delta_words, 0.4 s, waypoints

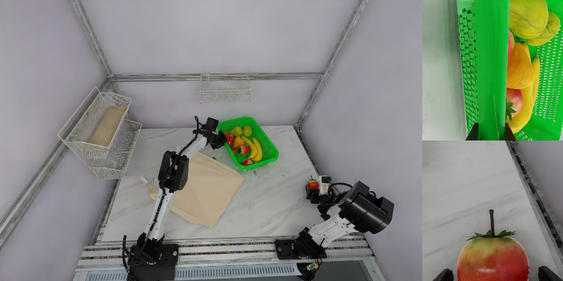R 540 828 409, 6 45 89, 100 -5 -4, 72. L 87 764 659, 59 71 39, 68 -69 22, 18. Camera 860, 0 75 66, 100 0 0

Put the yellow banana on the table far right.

R left 3 up 15 near 9 tipnear 1 cw 1 open 1 L right 0 close 5
